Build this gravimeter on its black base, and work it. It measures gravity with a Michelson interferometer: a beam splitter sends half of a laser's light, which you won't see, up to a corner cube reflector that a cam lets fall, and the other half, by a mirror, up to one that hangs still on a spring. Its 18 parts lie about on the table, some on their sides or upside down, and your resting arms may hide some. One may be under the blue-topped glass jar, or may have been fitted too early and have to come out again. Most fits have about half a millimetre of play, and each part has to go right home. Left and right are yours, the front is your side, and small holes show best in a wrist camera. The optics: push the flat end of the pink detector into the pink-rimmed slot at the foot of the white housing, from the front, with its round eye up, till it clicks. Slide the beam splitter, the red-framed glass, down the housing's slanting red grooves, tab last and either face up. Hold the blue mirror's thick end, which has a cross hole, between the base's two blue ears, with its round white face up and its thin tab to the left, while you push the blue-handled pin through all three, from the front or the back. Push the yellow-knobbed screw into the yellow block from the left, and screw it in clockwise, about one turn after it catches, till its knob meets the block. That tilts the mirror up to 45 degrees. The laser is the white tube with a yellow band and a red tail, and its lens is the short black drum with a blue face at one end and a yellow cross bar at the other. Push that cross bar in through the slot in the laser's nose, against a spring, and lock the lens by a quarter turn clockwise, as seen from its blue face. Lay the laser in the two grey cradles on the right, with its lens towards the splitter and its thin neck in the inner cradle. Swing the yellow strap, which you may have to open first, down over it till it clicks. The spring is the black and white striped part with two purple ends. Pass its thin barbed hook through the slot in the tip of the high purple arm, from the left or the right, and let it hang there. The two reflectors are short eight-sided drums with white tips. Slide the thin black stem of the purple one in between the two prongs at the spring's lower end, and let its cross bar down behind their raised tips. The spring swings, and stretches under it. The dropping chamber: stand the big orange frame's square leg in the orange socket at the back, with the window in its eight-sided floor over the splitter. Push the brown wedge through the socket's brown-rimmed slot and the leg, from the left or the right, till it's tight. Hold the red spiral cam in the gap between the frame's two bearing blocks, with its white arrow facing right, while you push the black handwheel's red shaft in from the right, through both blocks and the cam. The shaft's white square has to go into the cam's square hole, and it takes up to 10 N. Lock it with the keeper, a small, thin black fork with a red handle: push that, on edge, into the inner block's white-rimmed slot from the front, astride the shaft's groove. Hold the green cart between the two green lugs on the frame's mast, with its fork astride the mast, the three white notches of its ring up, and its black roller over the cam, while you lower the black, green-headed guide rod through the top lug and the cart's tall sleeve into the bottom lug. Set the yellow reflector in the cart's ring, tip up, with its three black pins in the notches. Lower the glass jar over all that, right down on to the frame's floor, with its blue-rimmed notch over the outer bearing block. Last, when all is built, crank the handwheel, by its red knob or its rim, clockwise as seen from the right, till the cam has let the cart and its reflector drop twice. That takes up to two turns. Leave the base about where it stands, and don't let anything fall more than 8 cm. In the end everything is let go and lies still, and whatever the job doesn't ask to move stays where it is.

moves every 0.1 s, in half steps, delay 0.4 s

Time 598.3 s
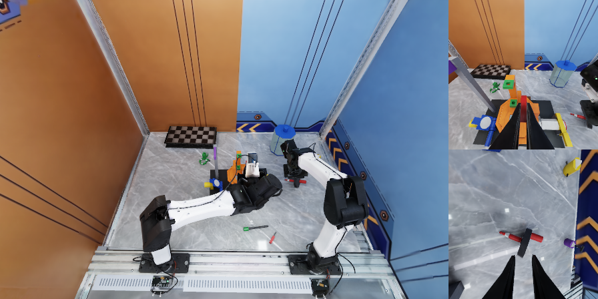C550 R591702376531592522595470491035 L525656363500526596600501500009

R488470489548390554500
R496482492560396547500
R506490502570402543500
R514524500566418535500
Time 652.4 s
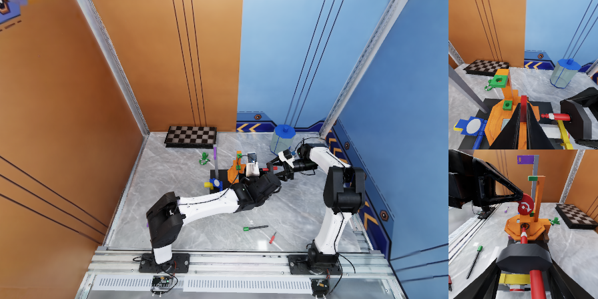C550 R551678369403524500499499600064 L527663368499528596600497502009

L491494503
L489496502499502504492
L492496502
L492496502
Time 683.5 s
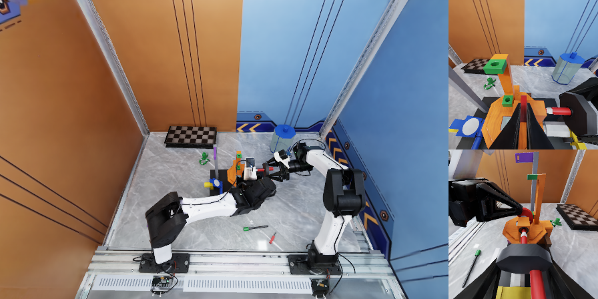C550 R546680369403523499500501600064 L525671369500527596600499500009

R486496500505502496490
R490498501505502496490
R496498502506502494490
R501498503506502494490
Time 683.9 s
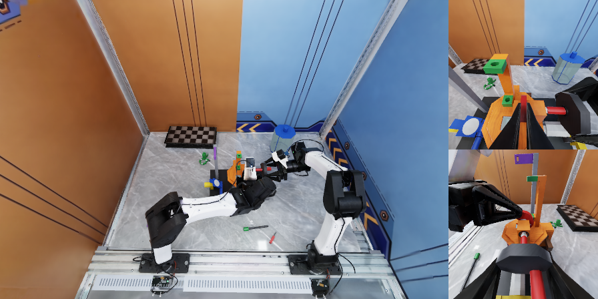C550 R543679369402522499500501600064 L525671369500527596600499500009

R502498501506502494490
R502498501506502494490
R502498501506502494490
R503498499506502494490
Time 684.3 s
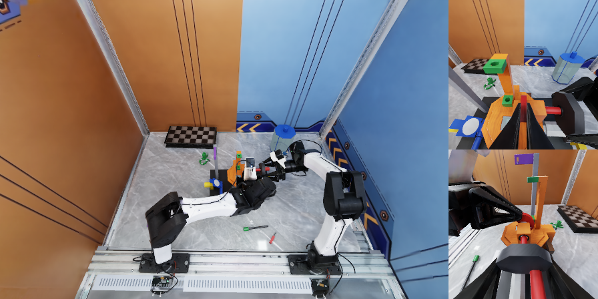C550 R542679369402522499499502600064 L525671369500527596600499500009

R503498499505502496490
hold
hold
hold
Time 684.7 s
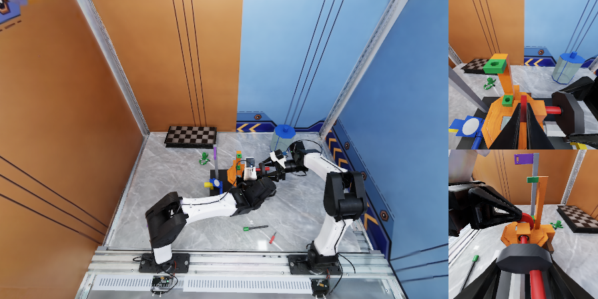C550 R542679369402522500500501600064 L525671369500528596600499500009

hold
hold
hold
hold
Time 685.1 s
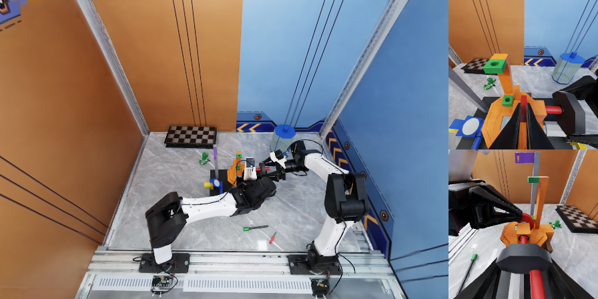C550 R542679369403524501500499600064 L525671369500528596600499500009

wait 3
R498500499
R498498499498498499490
R494498498
R491496496500496500490
R487496498
R481496497
R478496497
R476496496
R479498495
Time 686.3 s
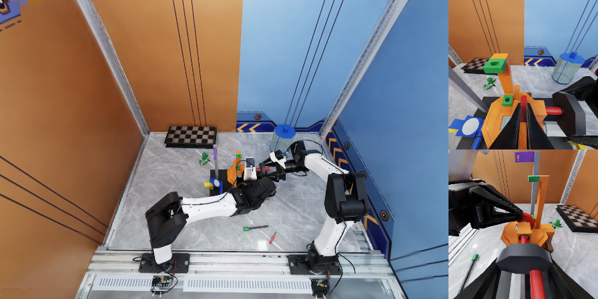C550 R542679369403524500500500600064 L525671369500528596600499500009

R481498497
R479498498
R481498497
R481496497
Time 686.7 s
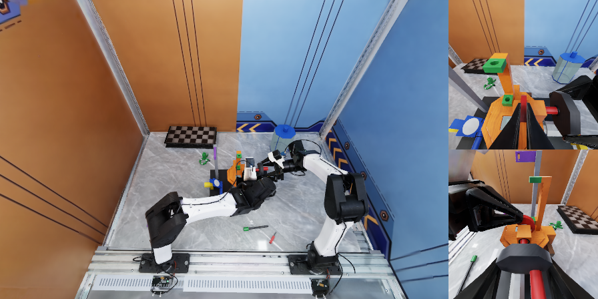C550 R540679369403524500500499600064 L525671369500528596600499500009

R481496497
R478496497
R476498496
R478498497
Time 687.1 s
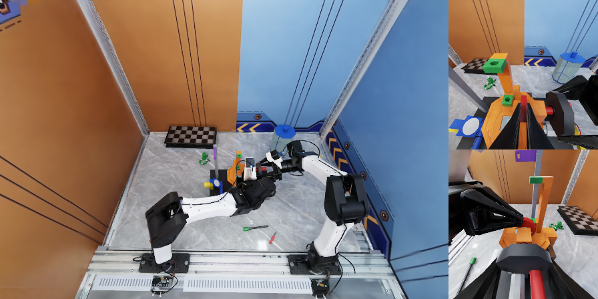C550 R538679369403524500500500600064 L525671369500528596600499500009

R483498496
R486498495
R488498497
R493498500 L501498503
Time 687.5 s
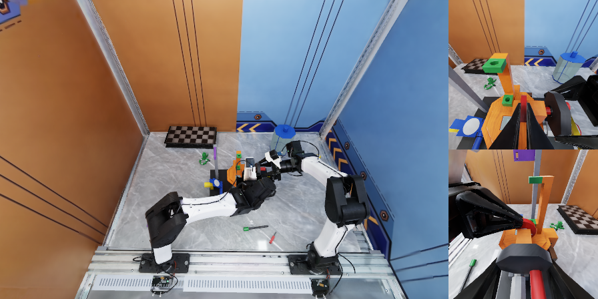C550 R536679369403524500500501600064 L525671369500528596600500500009

R498500503503500499490 L498498506
L499500504
R501500503
R502500504 L501500503
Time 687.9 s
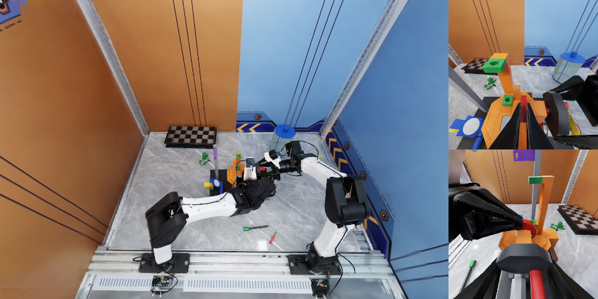C550 R536679369403524500500501600064 L525671369500528596600500500009

R502500504
R502500504
R501500506
R501500506
R501500506
R501500506
R501500506
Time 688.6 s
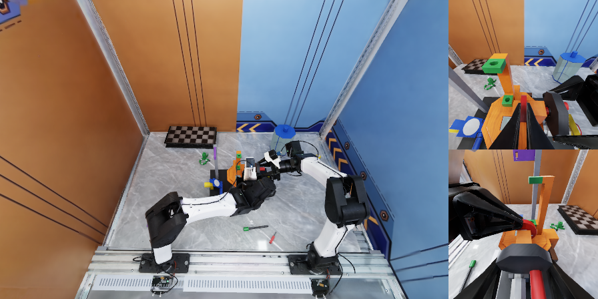C550 R536679369403524500500501600064 L525671369500527596600500500009

R501500506
R499500504
hold
hold
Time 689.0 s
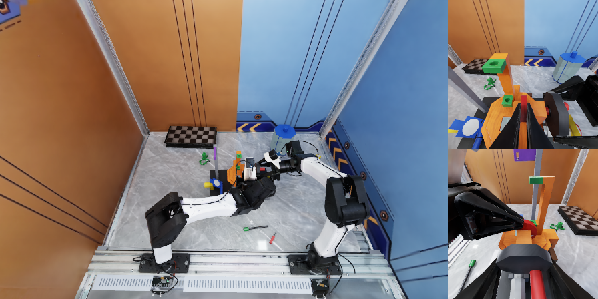C550 R536679369403524500500500600064 L525671369500527596600500500009

R496498499
R492498494499496502490
R487498491
R482496488501492503490
R478496485501492503490
R475494483499490504490
R471494483499490504490
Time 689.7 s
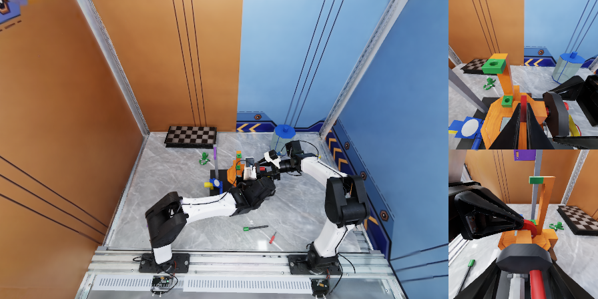C550 R536679369403525500500499600064 L525671369500527596600499500009

R466492479498488506490
R462492477500488507490
R460492478500488507490
R457492478500488507490
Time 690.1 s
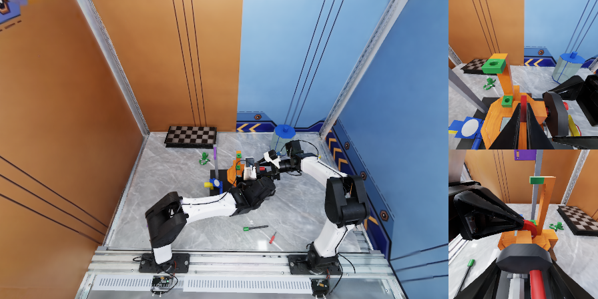C550 R536679369403525500500499600064 L525671369500527596600499500009

R460492478501488506490
R467494478500488507490
R467494478503488507490
R467492478503488507490
R472494481503490507490
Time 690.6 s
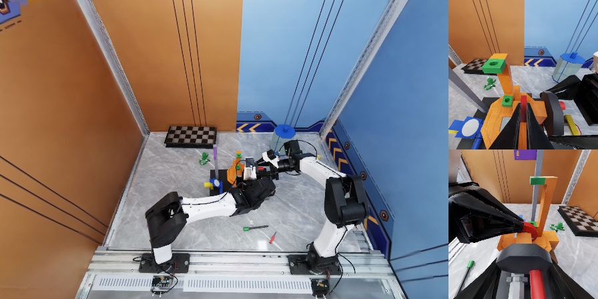C550 R534679369403525500500500600064 L525671369500527596600499500009

R477496484501492506490
R482498488502494504490
R487498491502496504490
R490500493
R490500493502498504490
R495502497502500501490
R499502497
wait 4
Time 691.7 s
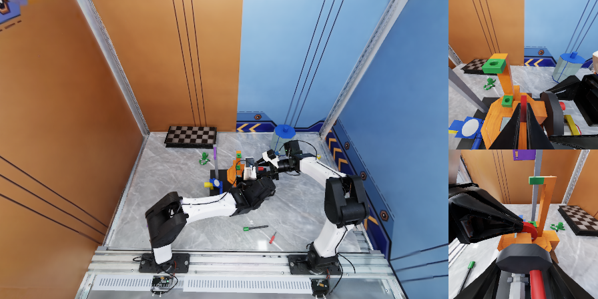C550 R534679369403525500500501600064 L525671369500527596600499500009

hold
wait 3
R499498497502500501514 L500500500500500500514
R502494497501500503514 L500500500500500500509
R502494497501500503512 L500498500502498501507
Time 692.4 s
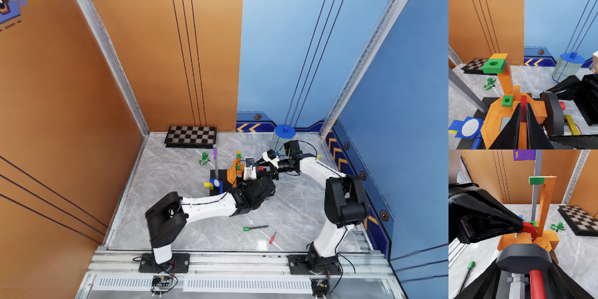C550 R534679369403525500500500600064 L525671369500527596600499500009

R503496492 L494496501
R513494492 L496490478
R523492491 L497484454503496502500
R543488490 L486478438502500511500
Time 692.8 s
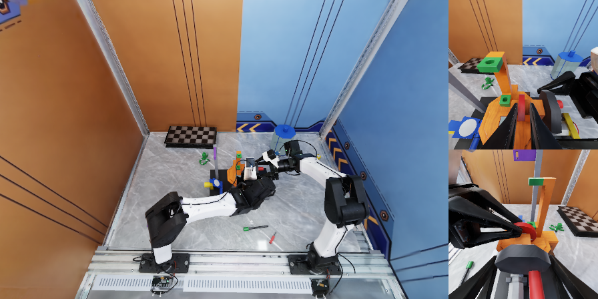C550 R534678370403524500500499600076 L526672369502528596600499498019

R562480494 L478468429499502519500
R566486481476508493500 L454450428499508526500
R560504461452514485500 L436444430499512533500
R551512431433524474500 L410440430497516537500
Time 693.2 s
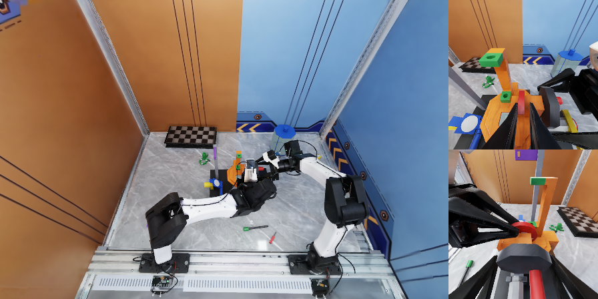C550 R535678369403525500499497600076 L526672366502529596600500498018

R550504418430532465500 L393442430496520538500
R553498403429542459500 L376462441494522534500
R554502399426550455500 L365486453490522529500
R552520398422558455460 L366522480484514520500
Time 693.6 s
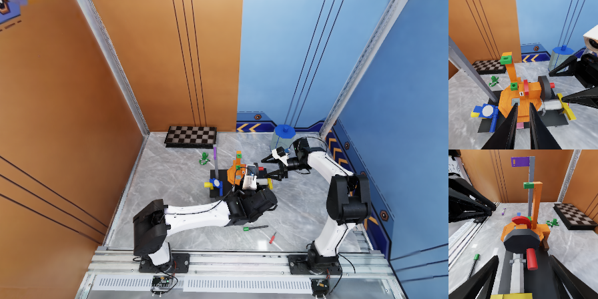C550 R544676369404528503504504600076 L522665354507531595599508490018

R552534402420564454460 L377544499478508512500
R553546408422572455467 L391564537472496510500
R555550414426578455486 L405572559470488509500
R556554420429584459493 L423566586469482510500
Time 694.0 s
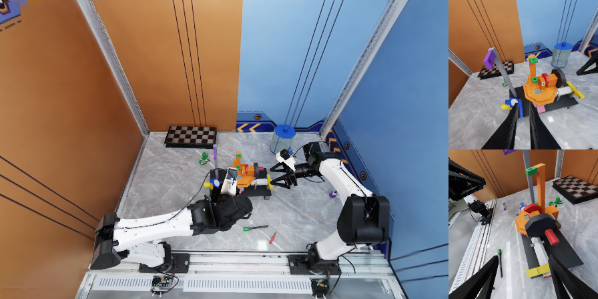C550 R551672356412546511525526593067 L502656344514534593597515480018

R553556425432586461500 L439560601468482512500
R552560434434592465500 L456544615468484512500
R550564440437596467500 L470522622472486510500
R545566448440598471500 L479500614482490505500
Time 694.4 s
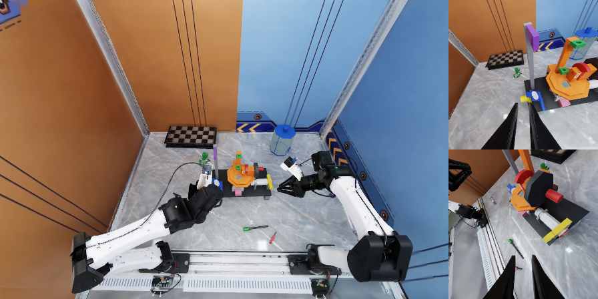C550 R557675343428567520559542569024 L481663351506546589598514486018

R539566454442600475500 L479496602487490505500
R527570460441596477500 L487498562492496504500
R516574462440592479500 L496498534
R502580461437584479500 L502496511
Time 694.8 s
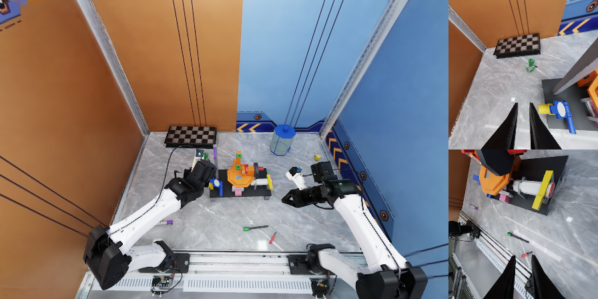C550 R561681333448582524585545528024 L470672370489561579598519498018

R494586459435576478500 L502494508
R489588459436564474500 L499494509
R486584457440554471500 L499492509
R492574458450538471500 L499494509
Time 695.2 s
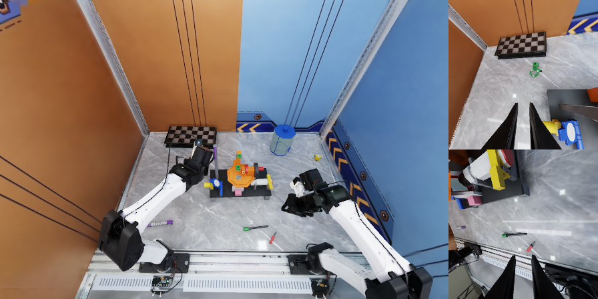C550 R561690326464592516591538482024 L468672379486564575598520501018

R496564459459526472500 L498496506
R506542470474518478500
R511524481485512483500
R516512487493508488500
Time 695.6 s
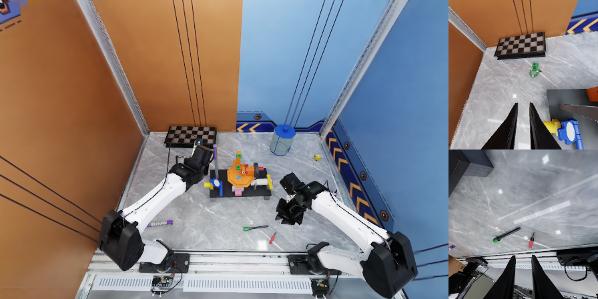C550 R556703320475596492585518450024 L469672380486564575598520500018

R518510488495506489500
R518510488495504489500
R518510488495504489500
R517508490495502489500
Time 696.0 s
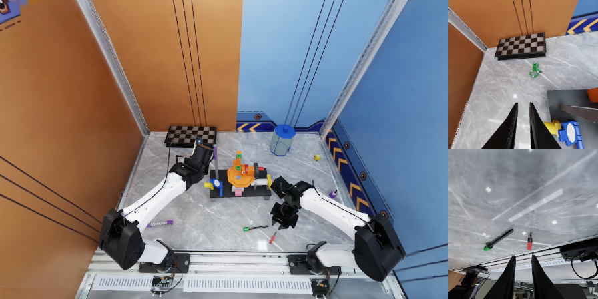C550 R554708317480596481582506442024 L469672380486564575598521500018

R514504490496500492500
R511502491496500495500
R508502491
R506502494
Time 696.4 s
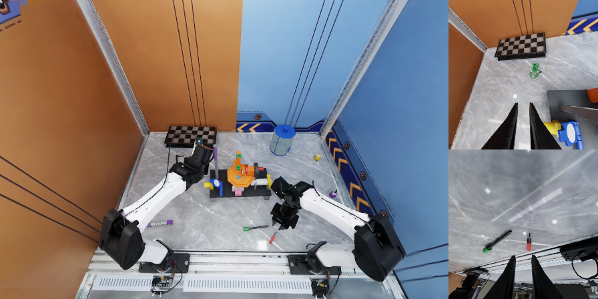C550 R555709317481596481580504441024 L469672380486564575598521500018

hold
hold
hold
hold
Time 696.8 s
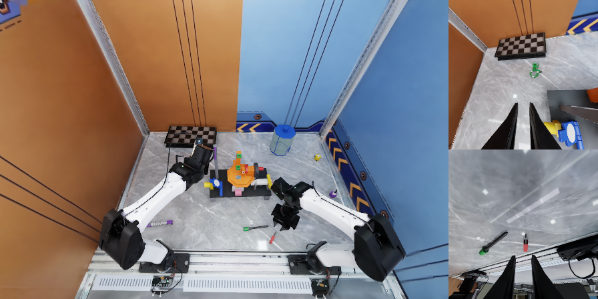C550 R556710316484597480580501440024 L469672380486564575598521500018

R492520504503500502508
R486536507505502503508
R483540510507502504500
R479536513508502506500
R478530514510502507500
R481526511508502506500
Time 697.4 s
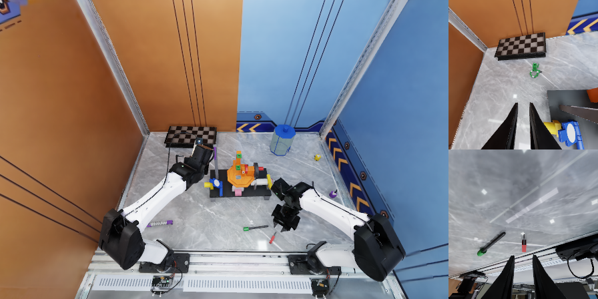C550 R557711315484597479580500440029 L469672380486564575598521500018

R485518512507502504500
R486514510505502503500
R489512505
R493514500502500501500
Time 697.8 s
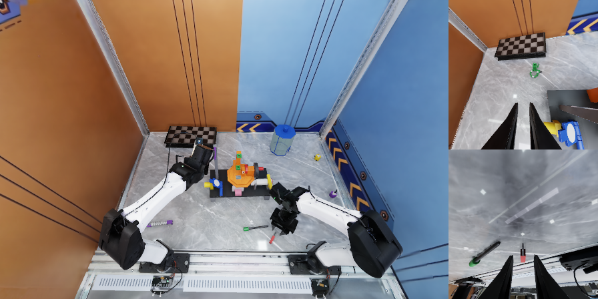C550 R556717314485597479580500440031 L469672380486564575598521500018

R494514498
R493514500
R493510503
R491506506
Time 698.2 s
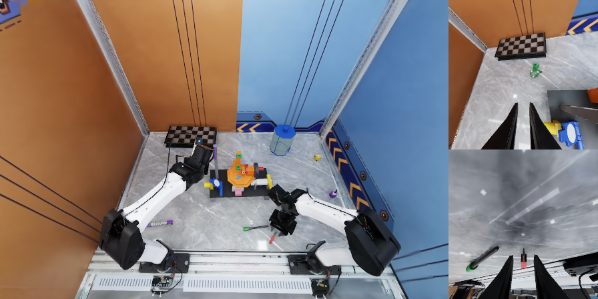C550 R556719313485597479580500440031 L468672380486564575598521500018

R491502510
R491500510
R492500509
R492500509
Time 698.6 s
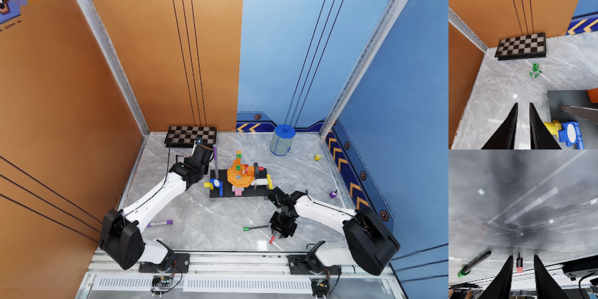C550 R556721312485596478580499440031 L468672380486564575598521500018

R493500507
R494500506
R496500502
hold
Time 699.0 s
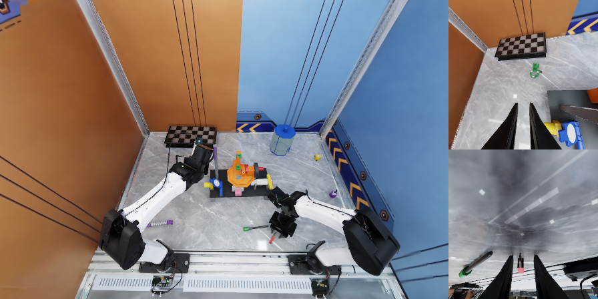C550 R556721312485597479580500440031 L468672380486564575598521500018

hold
hold
hold
R500500500497500501469
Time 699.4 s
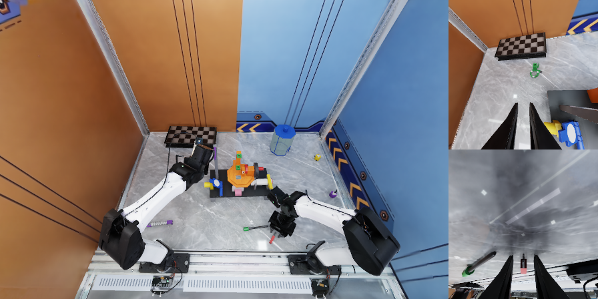C550 R555722313484597480580501440031 L468672380486564575598521500018

R500500500497500501469
R500500500497500501489
hold
hold
hold
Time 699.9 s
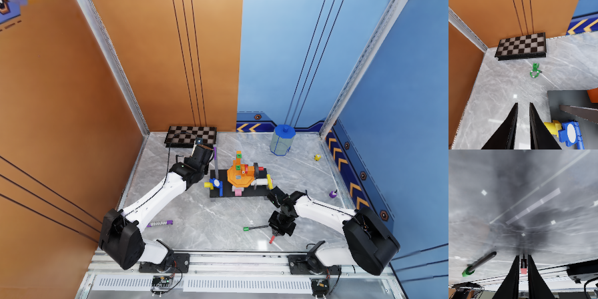C550 R555722313484597480580501440007 L468672380486564575598521500018

hold
hold
hold
hold
R500470500 L501486474500504500500
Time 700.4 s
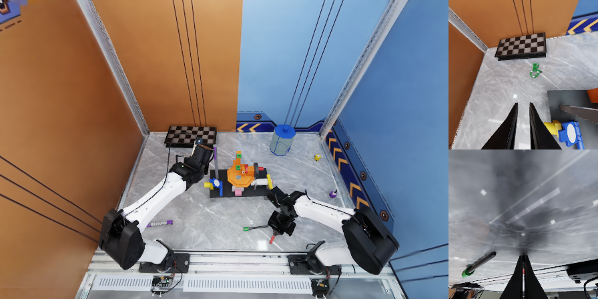C550 R555722313484597480580500440002 L468672380486564575598521500018

R501442498 L501470445499508497500
R499420502503490507499 L503442417508510491500
R499408502504482512499 L503416399517512485500
R493406517510478524499 L509408390532512474512
R483404532516478533499 L509414393540510466512
R468394558527480545499 L532432403547510452507
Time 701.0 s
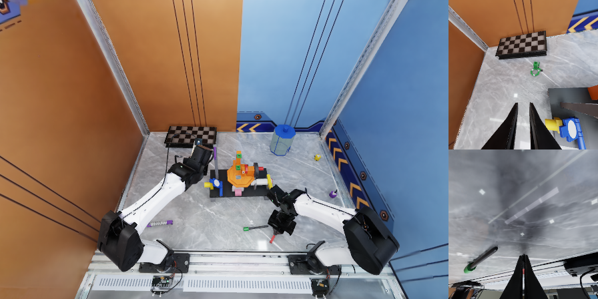C550 R555718314485597479581500441002 L468670377487564575598521499018

R453384577537482552499 L552436419552510436500
R442380589544484556499 L577460439548512429500
R435380593548484561499 L592476453544512424500
R428380599556482564499 L605492462535510423500
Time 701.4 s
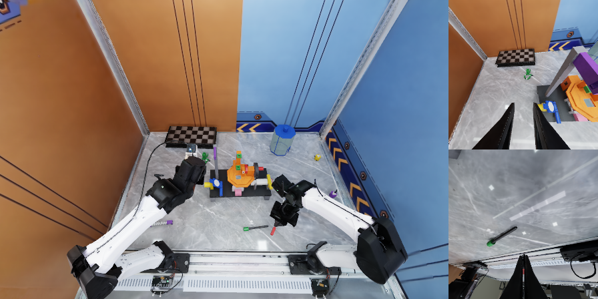C550 R553704319475596485584513447002 L470653360502550587599508493029

R424376606561480567499 L609496463529512421500
R429384602566478564499 L612502460521514422500
R436390599570478561499 L612510455518518423500
R456424572557480548499 L613520451514522430500
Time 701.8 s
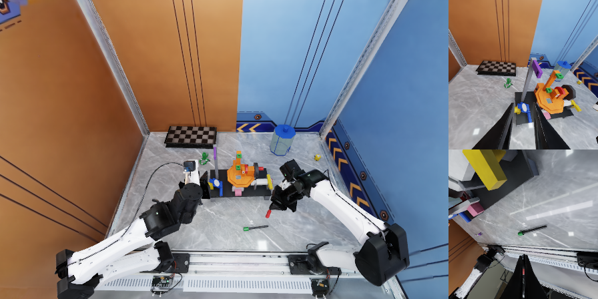C550 R547689333453588500579542456002 L483649348523525594596482481029

R472454549548484537499 L615530447511528437500
R483476525531488526499 L608534450508530452500
R487480513522490517499 L605544455507530464500
R488468511520492513499 L588556466505526482500
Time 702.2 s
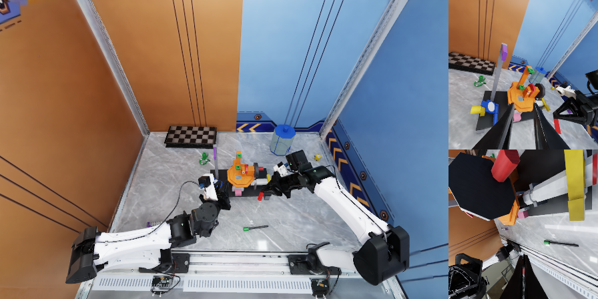C550 R539676346431570517566571476002 L503657342537510592586460470029

R489470509518494510499 L577568472503524495500
R492474509515496510499 L546536478503520495500
R493474507513496509499 L528506480503516492500
R494478506512496508499 L515482481502514489500
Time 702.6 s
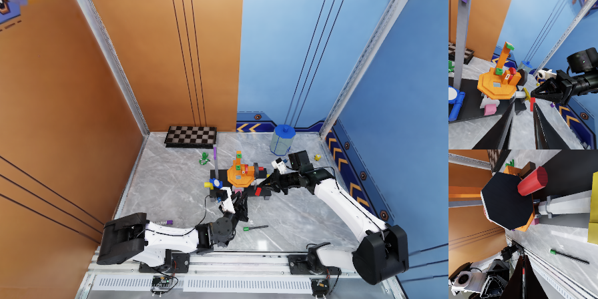C550 R538675350424562520560579486002 L521669337547502588577450460029

R496484502509498504499 L512484482503512492500
R497488501506498502499 L512488482502510494500
R498494499 L510490482502510497500
R499500497 L508494484501510498500
